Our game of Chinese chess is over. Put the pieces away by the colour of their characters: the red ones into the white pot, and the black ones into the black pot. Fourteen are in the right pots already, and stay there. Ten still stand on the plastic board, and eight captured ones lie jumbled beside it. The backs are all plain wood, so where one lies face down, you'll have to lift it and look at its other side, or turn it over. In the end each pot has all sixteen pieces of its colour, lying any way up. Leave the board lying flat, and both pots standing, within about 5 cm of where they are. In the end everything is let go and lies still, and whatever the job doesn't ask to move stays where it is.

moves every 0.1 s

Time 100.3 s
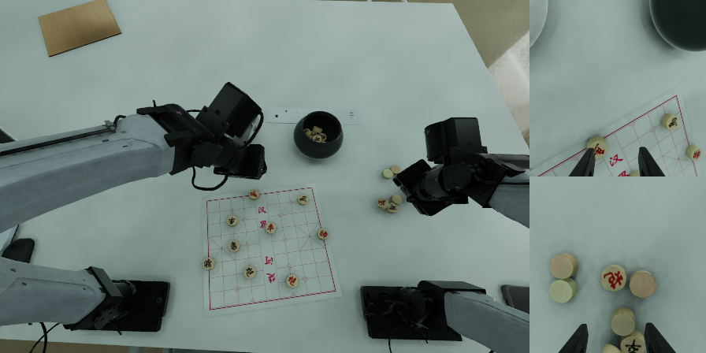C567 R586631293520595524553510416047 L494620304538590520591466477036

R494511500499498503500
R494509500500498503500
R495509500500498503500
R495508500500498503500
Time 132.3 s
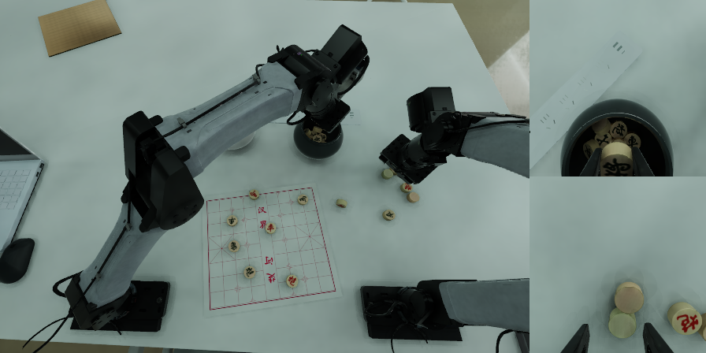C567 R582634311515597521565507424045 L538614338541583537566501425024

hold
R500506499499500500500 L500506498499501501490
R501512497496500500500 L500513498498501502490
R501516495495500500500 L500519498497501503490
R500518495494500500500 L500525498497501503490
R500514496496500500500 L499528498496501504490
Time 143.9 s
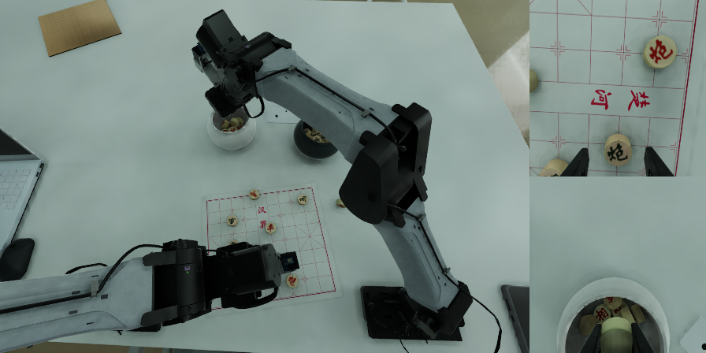C567 R471615347463584540573500568025 L492633249529595507519501402046

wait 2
R501506499499500499490
R501513499498500498490
R501520499497500497490
R501527499496500496490
R502530498495500496490
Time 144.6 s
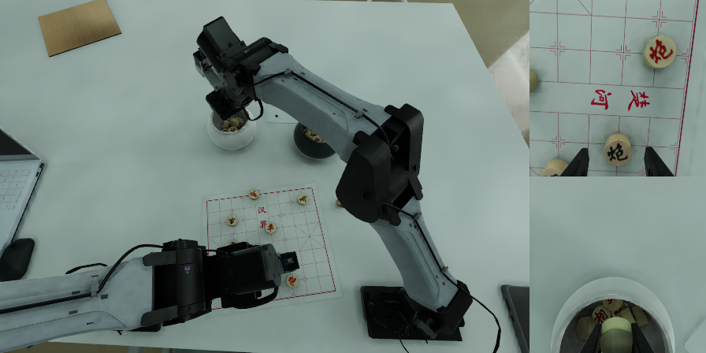C567 R471619347464585538573500568025 L492633249529595507519501402046

R502528497496500496490
R502520497497500497490
R502516498497500498490
R502514497497500498514
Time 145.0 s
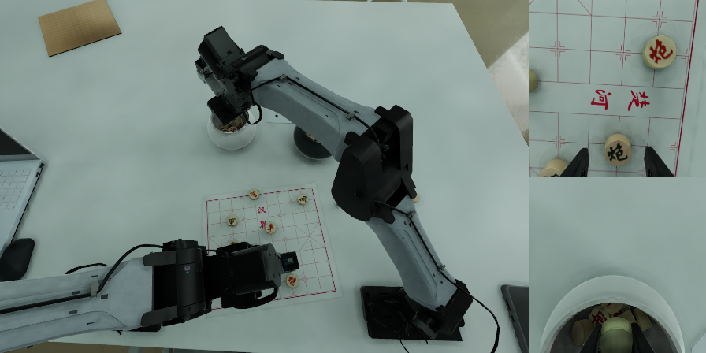C567 R471623347466586537573500568026 L492633249529595507519501402046

R503514497497500498513
R502497498500500500509 L500506499499501502500
R501480499502500502500 L499513498499501504500
R505467496503500503500 L497516498499501506500
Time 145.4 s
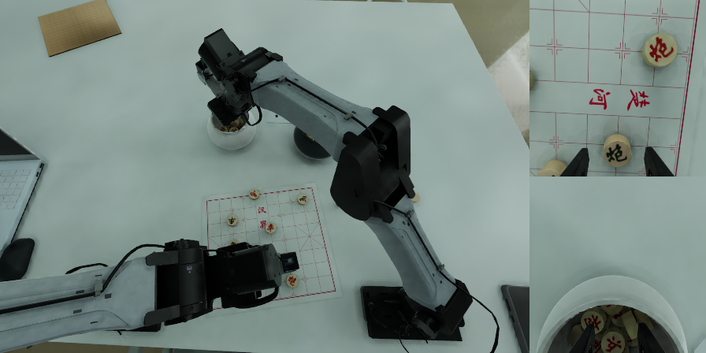C567 R471624347466587537573500568036 L492635249528596506519501402046

R509454493503501503500 L496518498499501506500
R511449492504501503500 L498513499499501505500
R521451487503503503500 L498511499499501504500
R532463480500505501500 L497511499499501504500
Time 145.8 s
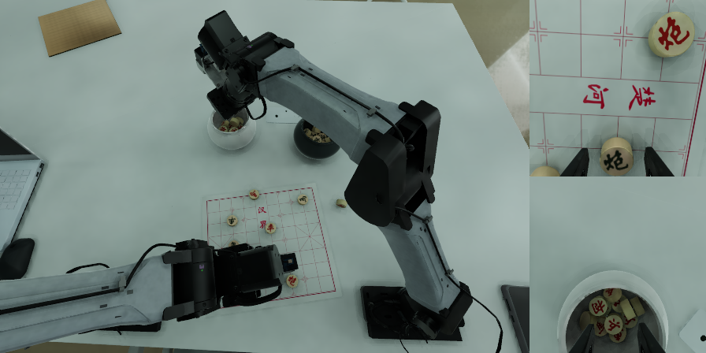C567 R474614344465585539574500567036 L490638248523597505519501402046

R541476477499507500500 L497510499500501504490
R541479480500509501500 L497510499500501504490
R543482484501510502500 L498509500500500503472
R544482488501511502500 L498507500500500502477
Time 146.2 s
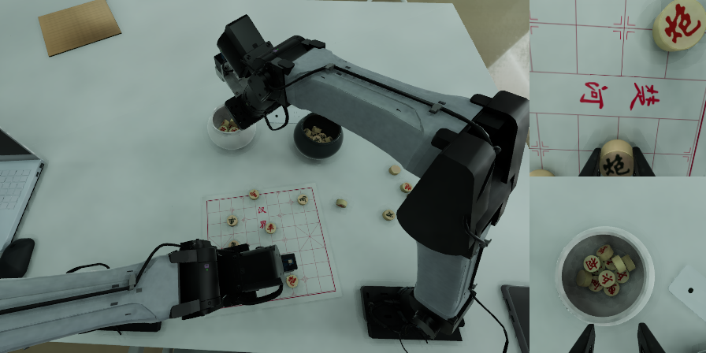C567 R487612335469587538579501562036 L490640248520598505519501402025

R545484489501511502500 L500497501500501502488
R545486489501511502500 L500488502500501502490
R545489488501511501500 L505479512500499501490
R545490488500512501500 L509472520501498500490
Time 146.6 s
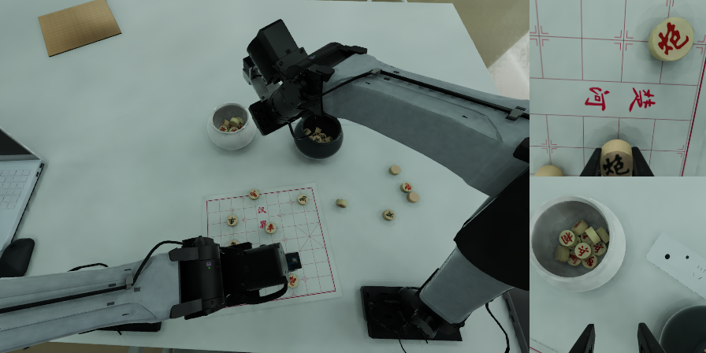C567 R498611331473588539584502554036 L491637249520598504519501402024

R532490492501509501500 L506478519
R533493492500509501500 L506481522501498500490
R537495490500510500500 L506483524501497500490
R546498486499511500500 L510482531501496499490
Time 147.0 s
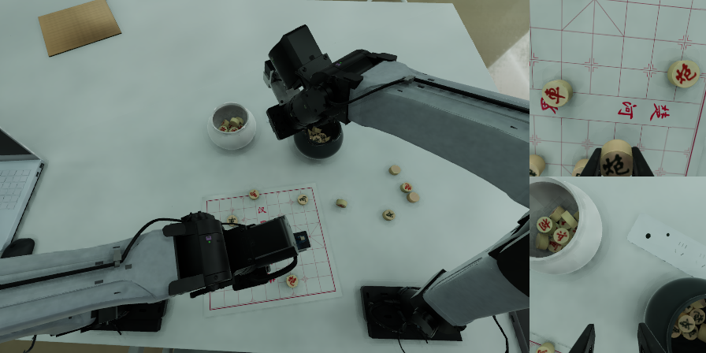C567 R510611328477589540589502545036 L496628258524597507524501403024

R550496487499512500500 L514482534502495498490
R549496488500512500505 L514487534502495499490
R548497489499512500505 L513491534501495500490
R547500488499512499500 L514492535501495499490
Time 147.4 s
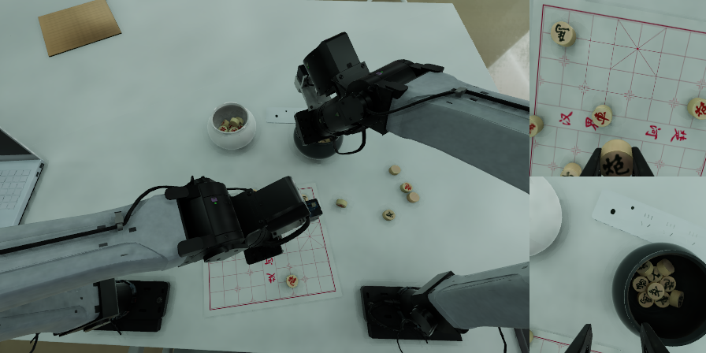C567 R524611324483589541594503534041 L502622269528595512531503405024

R548502488498512499500 L515492536501495499490
R549503488498512499500 L516492535501495498490
R549503488498512499500 L518492536501494498490
R548504488498511499500 L518494536501494498490
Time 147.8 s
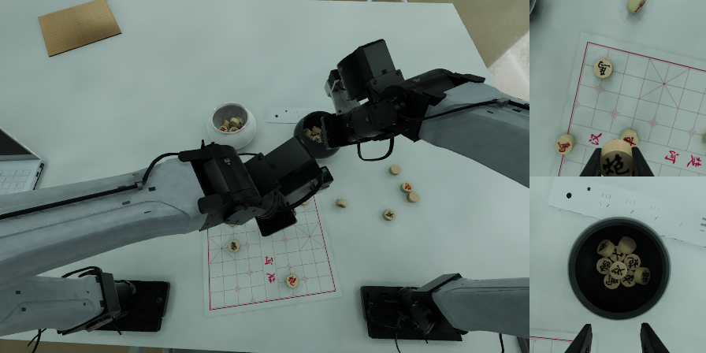C567 R539613322489591541598502521041 L508617281532593516538503408024

R547504488498511499500 L518495537502493497490
R547505488498510499500 L517497537502493497490
R546506488498510499500 L518497538502493497490
R545506489497509499505 L520497541502492496490
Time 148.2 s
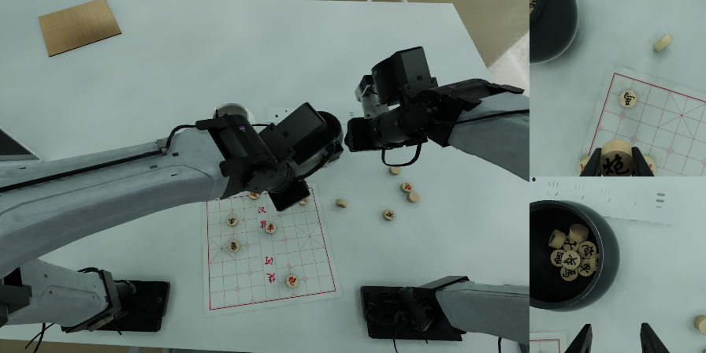C567 R554616320495592540600502507042 L515614293535591521544504410024

R544507489497508499505 L521498542502492496490
R544507490497507500500 L520500542501491496490
R544509488497506500500 L520500542502491496490
R542509490498505500500 L520502541501491496490
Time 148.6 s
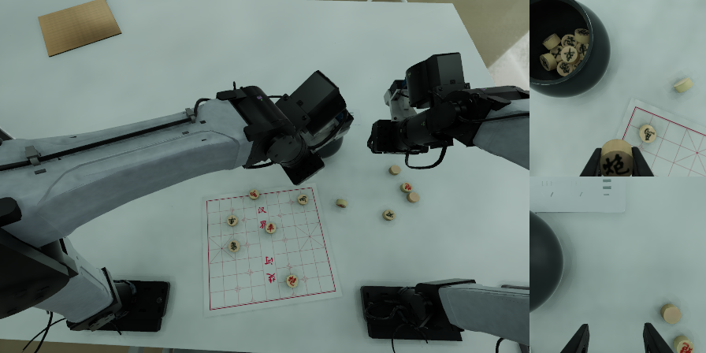C567 R569619319501593537600500495045 L522611305538589526551503414024

R540509490498505500500 L520503541502491496490
R538510492498504500500 L520504542501491496490
R536511493498503500500 L519506542501491496490
R531515493498502500500 L517508542501492497490
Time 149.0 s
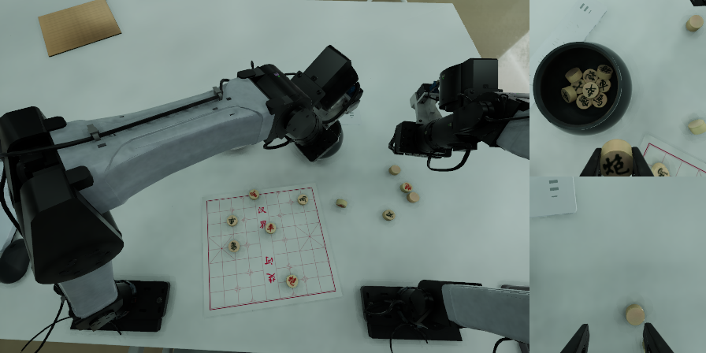C567 R583620319506593537599500486045 L529610318541586531558502418024

R525519492497501500500 L516509539501492498490
R515524490496499501500 L514511535500493499490
R508524490496498501500 L511512531500493499490
R501523490495497502500 L507513526499494500490
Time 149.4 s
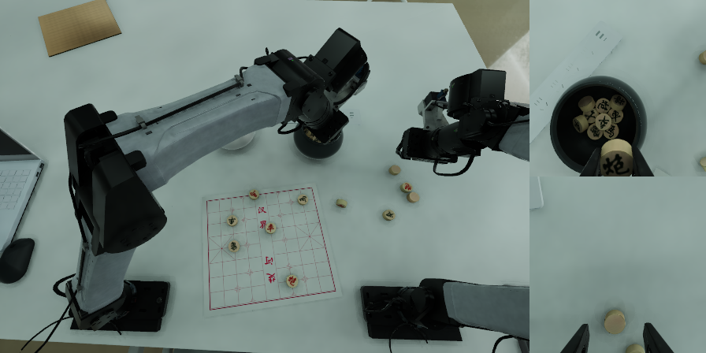C567 R589626318507594535599499484045 L535609328543583535562501421024

R499521490495498502500 L505514523499495501490
R499515491496498502500 L502514517499496501490
R499514490496498502500 L501515514499496501490
R499513490496498502500 L500515513499496502490
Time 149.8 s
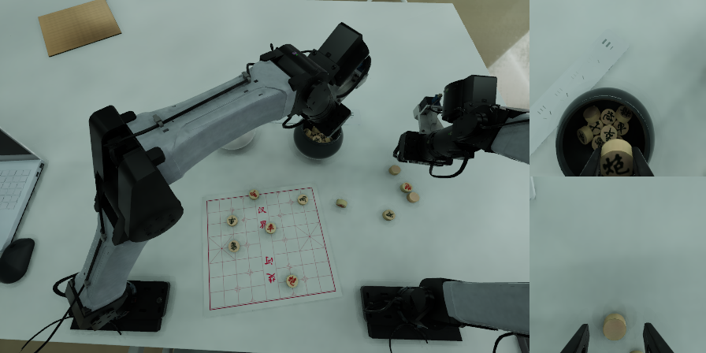C567 R589629318506594533599499484045 L537610332544583536564500423024

R499513489496499502500 L501513513500497501490
R498513488495499502500 L501514514500497501490
R498513488495499502500 L499515513499497502490
R499512489496499502500 L500514513499497502490
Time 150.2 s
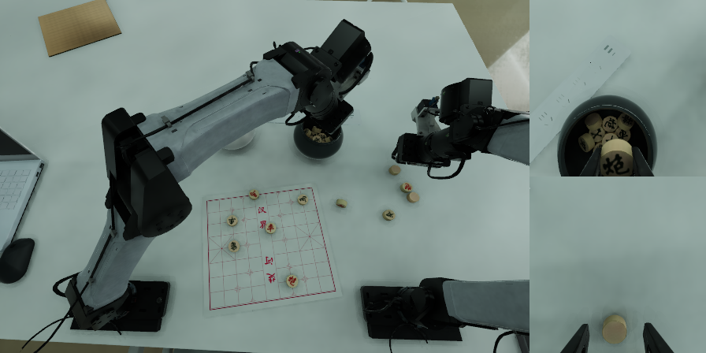C567 R589631317506595532599499485045 L539610335544582537564500423024

R499512488496499502500 L499515512499497502490
R499512488495499502500 L498516511499497502490
R499510489495499502500 L499515511499497502490
R499509489496499502500 L499515511499497502490
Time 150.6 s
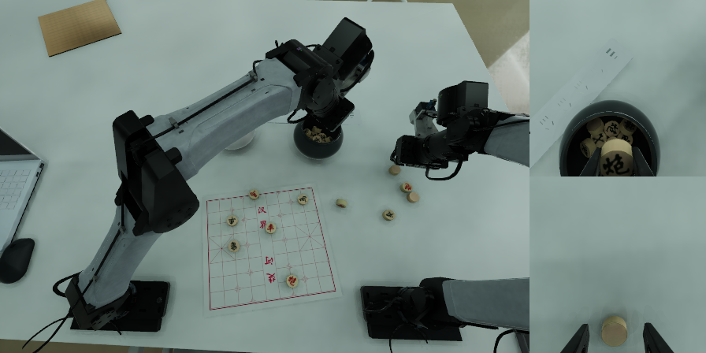C567 R589633317506595531599499485045 L540610336544582537565500424024

R499506490497499501500 L498514510499498502490
R499505490497499501500 L497515507499498503490
R499506490497499501500 L496515507499498503490
R499506490497499501500 L497514506499498502490
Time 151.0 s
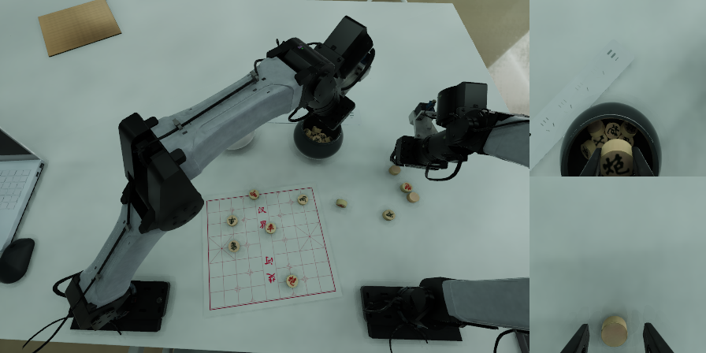C567 R589633316506595530599499485045 L540610337544582537565500424024

R499505491497499501500 L497515506499498502490
R499502494 L497513506
R499500496 L498509505
R499500497 L499503503
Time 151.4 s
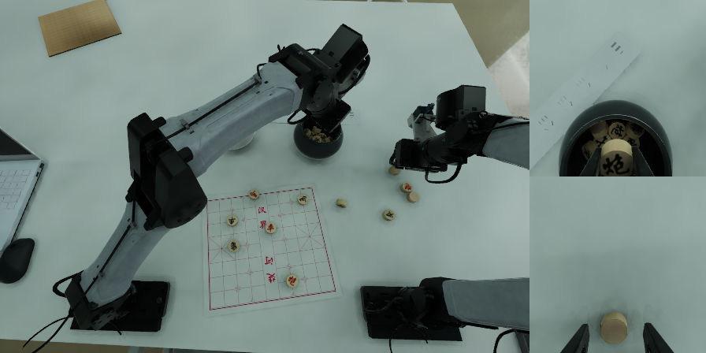C567 R588634315505596529599499485045 L539615338541584536566500425024

R500500497 L501497501
L502495500
L502495500
L502495500
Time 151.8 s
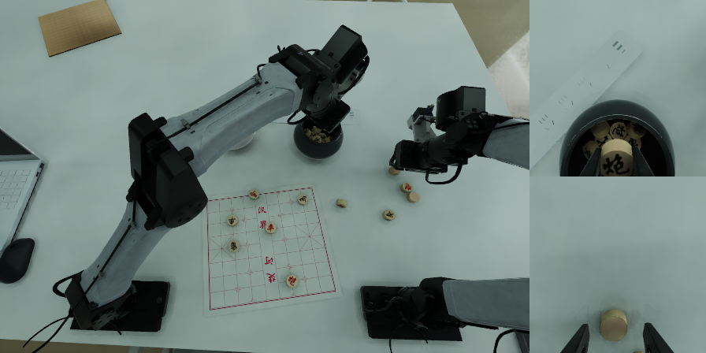C567 R588635314505596528599499486045 L538615338541584536566500425024

L502495500
L502495500
R500498501 L502495500
R500498501 L501496500
L501498499
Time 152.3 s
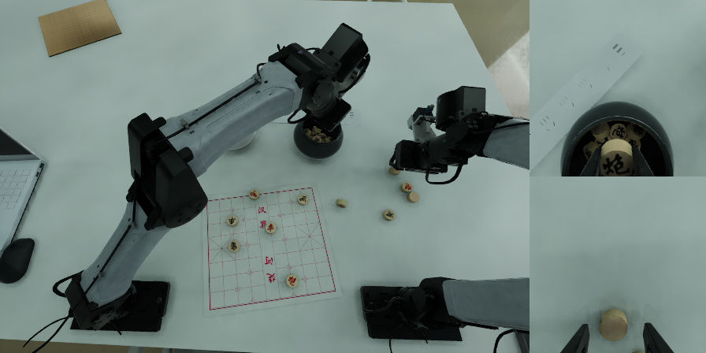C567 R588635314505596528599499486045 L539614339541583537566500425024

hold
hold
hold
hold
R497507500498499501500 L499507499499500501490
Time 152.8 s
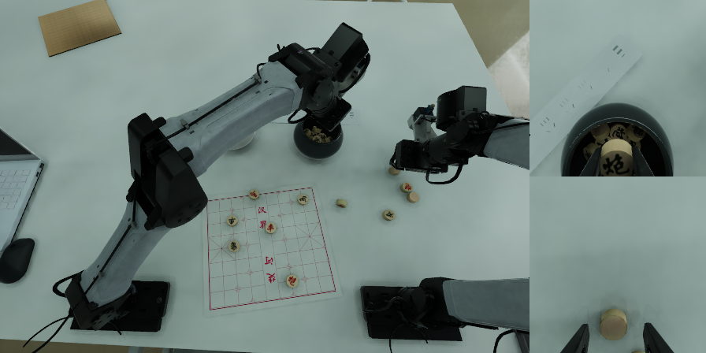C567 R588634314505596528599500486045 L539614339542583537566500425024

R494513499496498501500 L499514499498500502490
R494518497495498501500 L498519499497500503490
R495522495493499501500 L499524499497500504490
R497521495493499501500 L499531498496500505490
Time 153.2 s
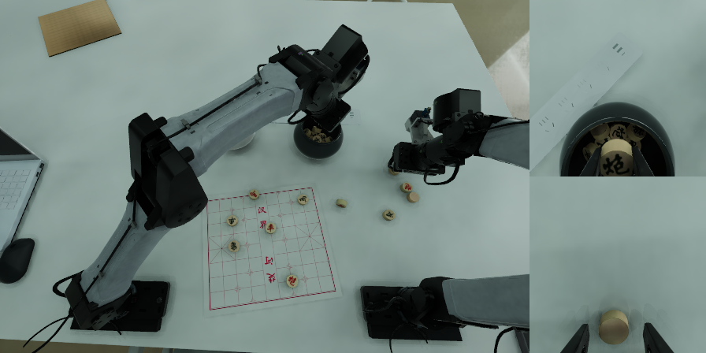C567 R588637313504597524599500486045 L539615339541583537566500425024

R499518495494500501500 L498537498495500506490
R499515496495500501491 L498536498495500505490
R499513497496500501491 L498529498496500505490
R498512497496500501472 L498520498497500503514
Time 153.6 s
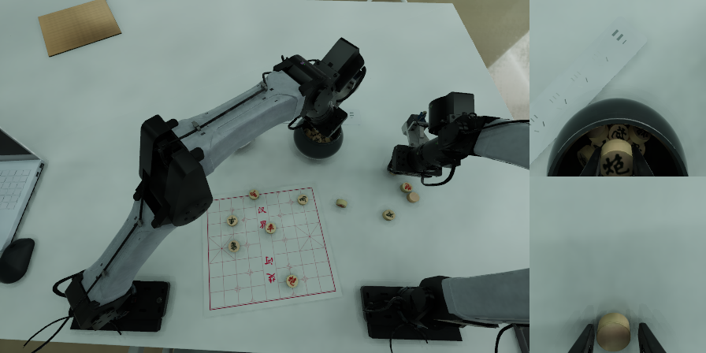C567 R588640312503598521599500486031 L539622338539586534566500425025

R498511498497499501477 L498517499498500503513
R498510498497499501489 L499502500500500501509
R498510498497499500490 L500488500501500499500
R498503498497499501490 L496474498501499497500
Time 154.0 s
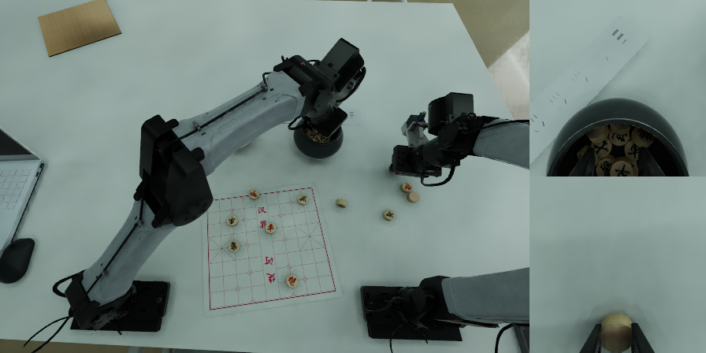C567 R588640312503598521599500486025 L539622338538586534566500425036

R498497498497500501490 L493460495502499496500
R498493498 L491453493502499495500
R490482496498498506490 L483452486499496493500
R484471496500496511490 L475459479496494492500
